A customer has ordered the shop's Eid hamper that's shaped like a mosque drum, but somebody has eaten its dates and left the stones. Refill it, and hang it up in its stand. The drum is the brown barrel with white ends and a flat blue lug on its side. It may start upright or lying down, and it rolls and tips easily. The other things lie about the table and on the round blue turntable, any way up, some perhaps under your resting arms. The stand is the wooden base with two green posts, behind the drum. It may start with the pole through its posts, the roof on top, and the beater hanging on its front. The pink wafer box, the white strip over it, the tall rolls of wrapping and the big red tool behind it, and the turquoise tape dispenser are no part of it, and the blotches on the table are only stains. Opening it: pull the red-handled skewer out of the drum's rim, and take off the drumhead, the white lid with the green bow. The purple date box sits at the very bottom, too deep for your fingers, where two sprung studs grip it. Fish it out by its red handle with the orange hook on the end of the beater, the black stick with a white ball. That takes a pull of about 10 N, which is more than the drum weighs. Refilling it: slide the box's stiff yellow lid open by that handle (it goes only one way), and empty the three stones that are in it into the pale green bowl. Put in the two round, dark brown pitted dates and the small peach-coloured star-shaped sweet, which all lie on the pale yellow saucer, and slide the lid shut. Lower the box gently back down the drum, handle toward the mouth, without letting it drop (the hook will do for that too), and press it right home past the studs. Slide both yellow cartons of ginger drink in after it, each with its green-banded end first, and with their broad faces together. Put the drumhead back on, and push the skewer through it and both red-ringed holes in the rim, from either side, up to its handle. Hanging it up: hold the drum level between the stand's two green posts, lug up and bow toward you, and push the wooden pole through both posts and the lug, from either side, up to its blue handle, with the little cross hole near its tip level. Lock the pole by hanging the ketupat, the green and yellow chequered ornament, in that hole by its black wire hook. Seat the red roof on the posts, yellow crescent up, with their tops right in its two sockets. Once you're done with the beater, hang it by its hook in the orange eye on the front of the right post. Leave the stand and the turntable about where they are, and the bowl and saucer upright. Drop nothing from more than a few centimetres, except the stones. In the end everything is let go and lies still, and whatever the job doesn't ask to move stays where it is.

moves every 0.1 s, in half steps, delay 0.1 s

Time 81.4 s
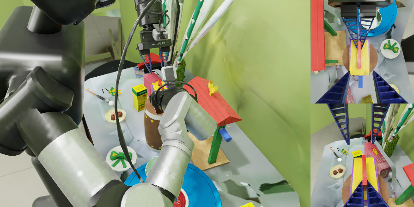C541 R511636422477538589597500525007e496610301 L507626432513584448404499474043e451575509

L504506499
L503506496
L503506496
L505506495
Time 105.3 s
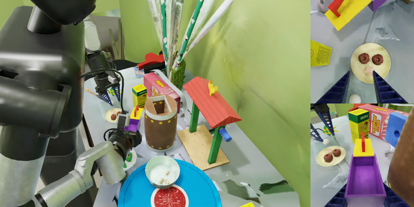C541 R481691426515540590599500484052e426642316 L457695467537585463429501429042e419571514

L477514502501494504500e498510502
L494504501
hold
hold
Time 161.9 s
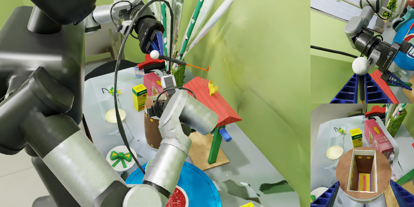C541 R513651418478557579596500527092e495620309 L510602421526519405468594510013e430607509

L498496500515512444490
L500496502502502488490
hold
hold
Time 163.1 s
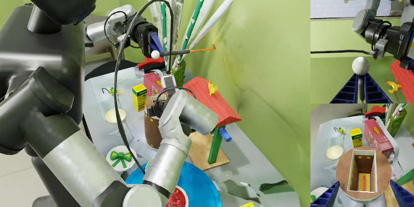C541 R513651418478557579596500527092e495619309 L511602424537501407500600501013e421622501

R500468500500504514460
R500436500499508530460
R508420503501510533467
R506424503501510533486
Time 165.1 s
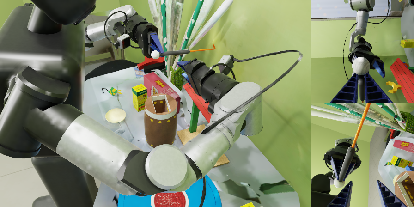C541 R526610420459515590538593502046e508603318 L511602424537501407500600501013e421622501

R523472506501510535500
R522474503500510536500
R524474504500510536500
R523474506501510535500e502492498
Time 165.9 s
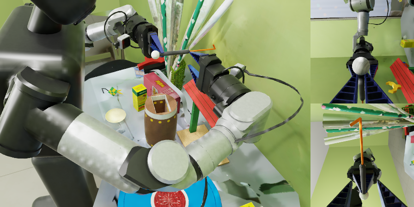C541 R533602421465500594500600500046e509602320 L511602424537501407500600501013e421622501

hold
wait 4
R496500510
R492498515
R490500513500500498500
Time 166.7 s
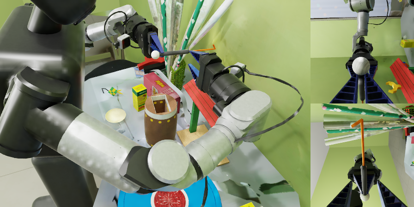C541 R533602422466500594500600500046e509602320 L511602424537501407500600501013e421622501

R492500511
R494502513
R492500513
R492500513
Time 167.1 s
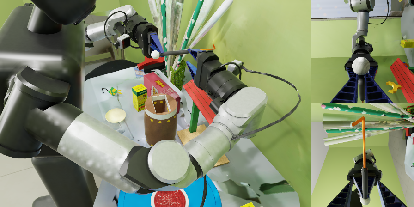C541 R531601425466500594500600500046e509603320 L511602424537501407500600501013e421622501

R494502513
R494502511
R494500509
R494500509
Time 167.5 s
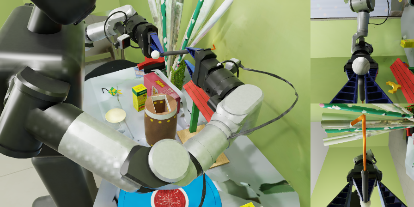C541 R530601427466500594500600500046e509603321 L511602424537501407500600501013e421622501

R494502511
R494502511
R494500509e504492503
R497500508e504492501
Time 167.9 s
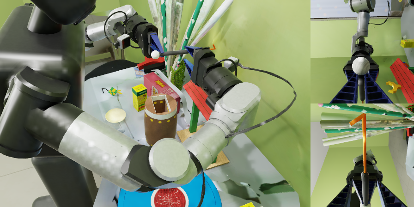C541 R529601429466500594500600500046e509603321 L511602424537501407500600501013e421622501

R497502506
R497502508
R494502511
R496502512
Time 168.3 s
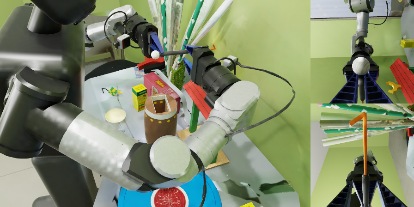C541 R529601430466500594500600500046e509602322 L511602424537501407500600501013e421622501

R497500508
R499502504500500498460
R500502502500500498460
R498502502500500500469
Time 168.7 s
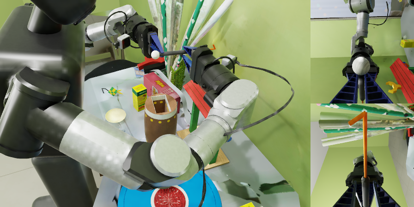C541 R529601432466500594501600500032e509602322 L511602424537501407500600501013e421622501

R500500500500500500488
R500500500500500500488
R498500500500500500488
hold
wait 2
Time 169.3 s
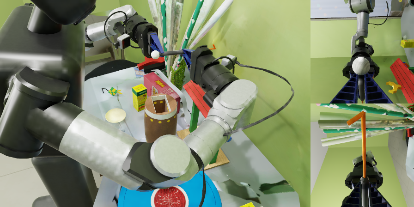C541 R529601432466500594501600500013e509602322 L511602424537501407500600501013e421622501

hold
L500500500500500500540
L500500500500500500540
L500498500500500500540
L500498500500500500534
L500500500500500500520
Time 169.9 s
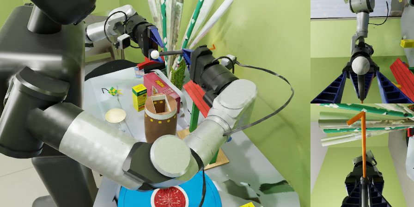C541 R528601432466500594501600500013e509602322 L511602424537501407500600501061e421622501

L500500500500500500508
hold
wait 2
L493486521
L483472542
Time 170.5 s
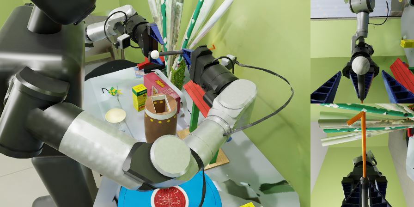C541 R528601432466500594501600500013e509602322 L511601425536501407500600500075e421622501

L483466554
L483466554
L491480533
L498496510
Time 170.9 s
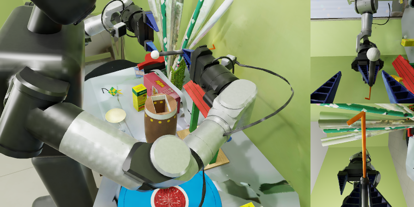C541 R528601432466500594501600500013e509602322 L507595434536501407500600500075e418619503

hold
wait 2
R502496498502506486490
R503494494506512473490
R500490490507514467490
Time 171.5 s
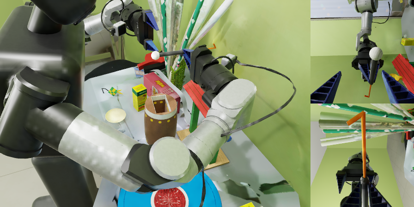C541 R529601431469501595508600501013e509602320 L507595434537501407500600501075e417618503

R498492489505512466490
R497490491505512466490
R499490492507514467490
R497492491507514467490
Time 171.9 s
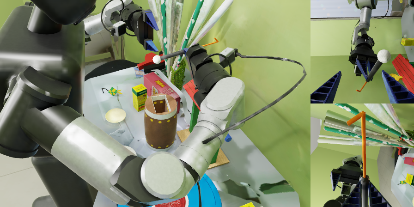C541 R530599430480503598532595503013e506602312 L507595434537501407500600501075e417618503

R497492491507514467490
R497490491507512467490
R498490489505512466490
R500492490505514466490
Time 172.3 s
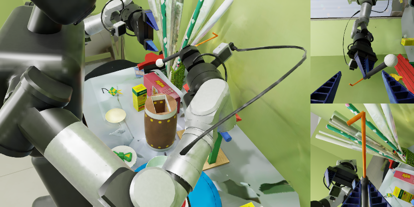C541 R530598428489502599552586504013e502604305 L507595434537501407500600501075e417618503

R497492491507514467490
R497492491507514469490
R497490491507514469490
R497490491507514467490
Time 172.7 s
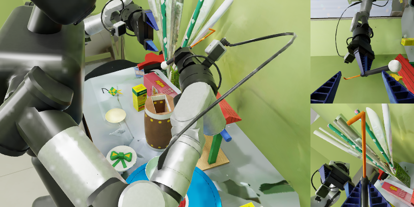C541 R530596426502498600573568500013e497605299 L507595434537501407500600501075e417618503

R497492491505512466490
R498492489505512466490
R500490490507514467490
R499494496505508483490
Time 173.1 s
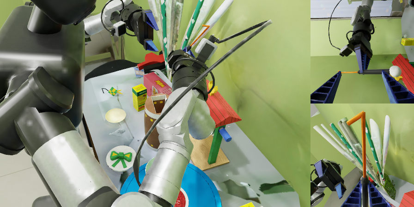C541 R531594424510492599588548495013e493607296 L507595434537501407500600501075e417618503

R496498499
hold
hold
R508494499502504498490e500500500
R536486492507514493490e496504497
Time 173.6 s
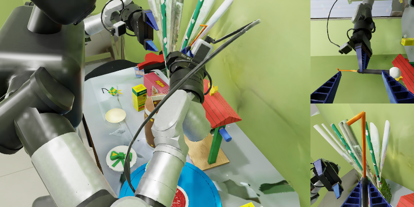C541 R531594424513490599589544493013e492609295 L507595434537501407500600501075e417618503

R568482478512526488490e492508497
R599480463515540482490e488514496
R622484445513552480490e484518497
R632492424511558482490e482520497
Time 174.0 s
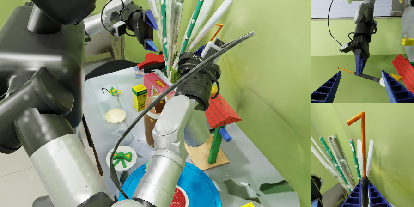C541 R547590418533479592590535475013e490611295 L507595434537501407500600501075e417618503

R631502405507562483490e480520497
R623514392499564484490e480520497
R607524387496560489490e482518497
R585528396493552493490e484514497
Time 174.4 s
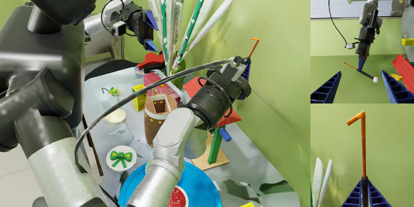C541 R571590400563470571577526442013e487614294 L507595434537501407500600501075e417618503

R560528416493540495490e488510498
R533518448494524497490e492506499
R511510480496508499490e496504499
R503502496
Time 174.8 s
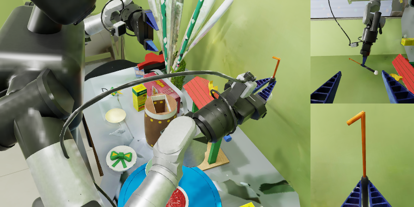C541 R584595383580470551558519421013e484617294 L507595434537501407500600501075e417618503

hold
hold
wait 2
R501528494499506504490e496508501
R504600474494518515490e479526505
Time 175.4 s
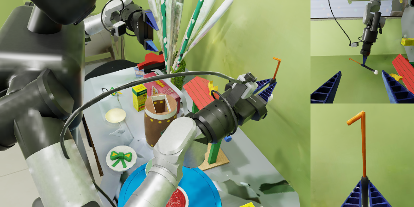C541 R585596382581470550557519420013e483618294 L507595434537501407500600501075e417618503

R493688454485530528490e456546507
R469740438478538535490e440556509
R441744436474536536490e434554510
R428706444477530533490e440542511
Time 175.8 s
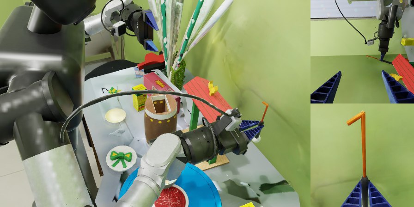C541 R583627373593488535537519409013e476625295 L507595434537501407500600501075e417618503

R443630463484518522490e458526508
R474552488494506509490e483510503
R494510497
hold
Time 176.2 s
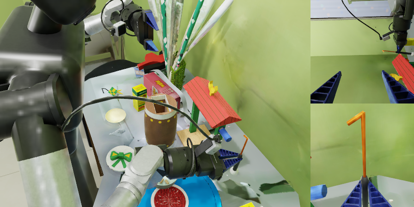C541 R573656365597507522521512403013e468631297 L507595434537501407500600501075e417618503

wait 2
R472546548498494512490e499516520
R408626643496476536490e495542558
R381636673498468540490e491546567
R432564595499482520490e494522536
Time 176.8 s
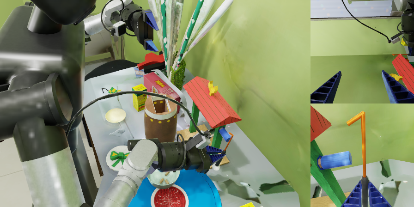C541 R561671383592522531528515405012e467635303 L507595434537501407500600501075e417618503

R487512518
R503500496
hold
hold
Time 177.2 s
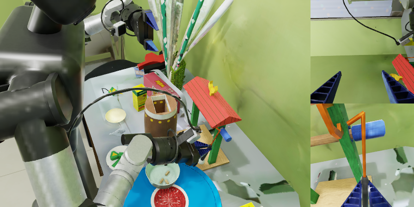C541 R556676390589527535532516407012e467638307 L507595434537501407500600501075e417618503

R505500495486500496490
R505500493475500492490
R499500506485498494490
R493500517
R493502519
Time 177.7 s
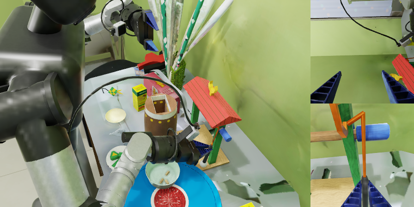C541 R556676390591527533533504406012e468638308 L507595434537501407500600501075e417618503

R493500519
R496504512
R499508506
R500512500
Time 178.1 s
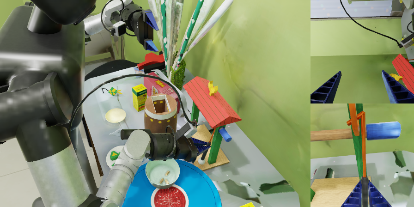C541 R555676393590527533533504406012e468639311 L507595434537501407500600501075e417618503

R498512502
R498508502498500502514
R498506502498500502514
R498502500500500500512
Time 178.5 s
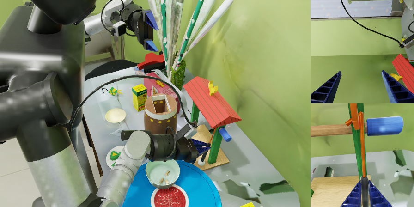C541 R556678393590527533533503406019e468640311 L507595434537501407500600501075e417618503

hold
hold
hold
hold
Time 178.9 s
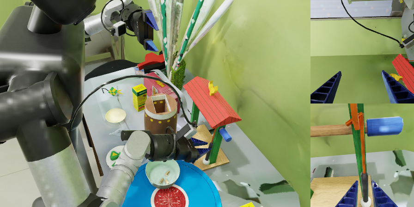C541 R555678393591527533533504406026e467640311 L507595434537501407500600501075e417618503

R475486492
R452470484
R442462483
R442460481
R465476488
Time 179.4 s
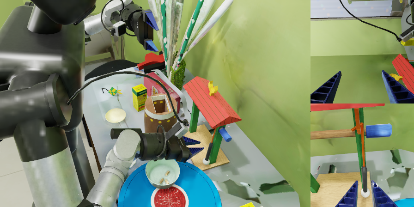C541 R546672390591527532533503406026e464639306 L507595434537501407500600501075e417618503

R488492498
hold
hold
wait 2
R515482472494500515540
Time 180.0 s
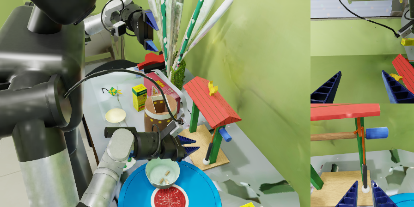C541 R544670389590527533533504406026e462638304 L507595434537501407500600501075e417618503

R529462444487500530540
R542434438487498530538
R540434442489498531519
R542434438487500528508
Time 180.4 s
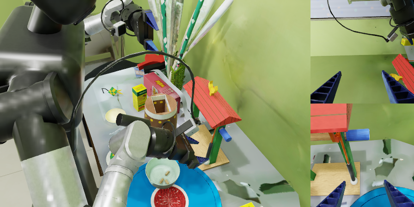C541 R548666378581551530533502406073e473627296 L507595434537501407500600501075e417618503

R542436438487498530500
R530456464494500515500
R522476487
hold
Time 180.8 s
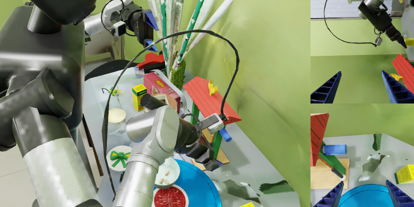C541 R554656368571565526533501406077e484611290 L507595434537501407500600501075e417618503

hold
R505504497498500502500e500500500
R517514480493500503500e498502500
R533524459491500507500e494504497
R544534438488502512500e490504496
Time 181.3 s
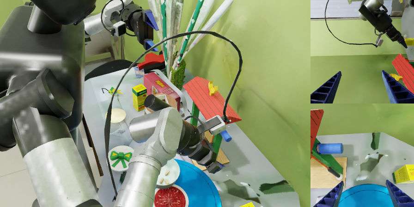C541 R556659365570568524534498406077e484612290 L507595434537501407500600501075e417618503

R553540421488504514500e492506497
R552540413491502517500e488506496
R547540406495502517500e486506496
R545534408500504514500e488506496
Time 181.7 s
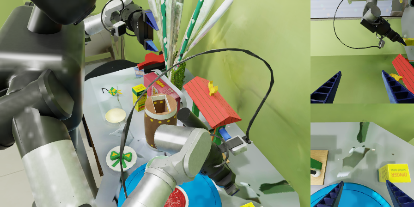C541 R565667350561577519536494407077e482613289 L507595434537501407500600501075e417618503

R536530415502504512500e488506496
R528522427505504509500e490506496
R521516445505504505500e492504497
R512510465e496502499
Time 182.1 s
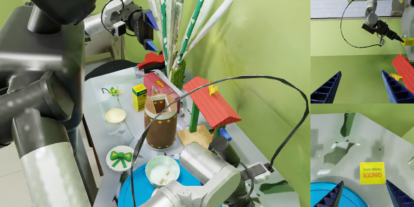C541 R571673335555581519535498406077e480614288 L507595434537501407500600501075e417618503

R504502486e498502500
hold
hold
hold
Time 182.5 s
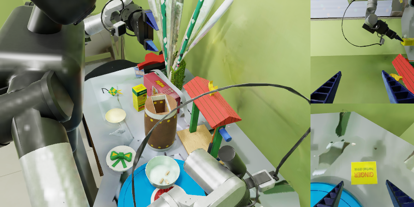C541 R573674331555582519534499406077e479614288 L507595434537501407500600501075e417618503

hold
R506508503502500502500
R511516506
R514520504
R514520504
R514518504
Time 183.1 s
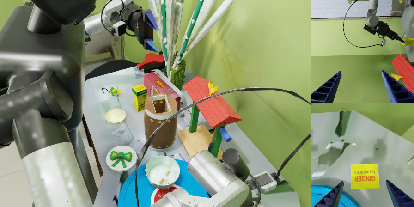C541 R574677332554582520534500406077e481616290 L507595434537501407500600501075e417618503

R513516506
R508510503
R508510501
R512510502
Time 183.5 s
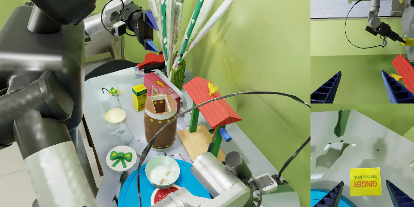C541 R576680332554582520534500406077e482617292 L507595434537501407500600501075e417618503

R510510504
R506504503500498500460
R502500500500498500460
R502498500500500500460
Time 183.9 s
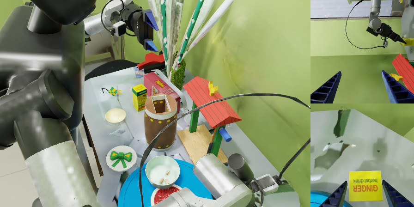C541 R577682333553582520535500406064e483618293 L507595434537501407500600501075e417618503

R502498498500500500460
R502498498500500500460
R502498498500500500460
R502468498
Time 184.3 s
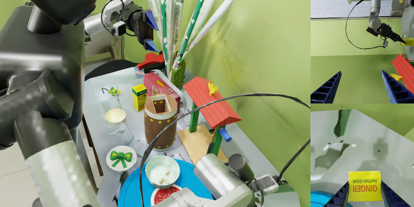C541 R577682333553582520535501406054e483617293 L507595434537501407500600501075e417618503

R502438498
R508448501
R506482503
hold
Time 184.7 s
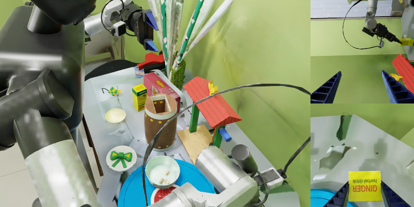C541 R577674333553582520535501406054e484614292 L507595434537501407500600501075e417618503

hold
L502488514489490502506
L505478529481478505506
L505476535476476508500
L503474533476476508500
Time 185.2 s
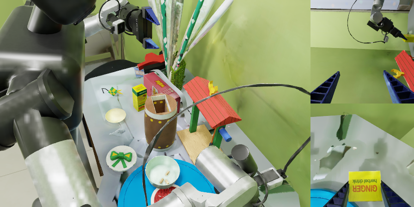C541 R577674333553582520535501406054e484614292 L508592438546494411497600492081e412620501

L503474533477476506500
L501474533477476506500
L503476535476476508500
L503476535477476506500
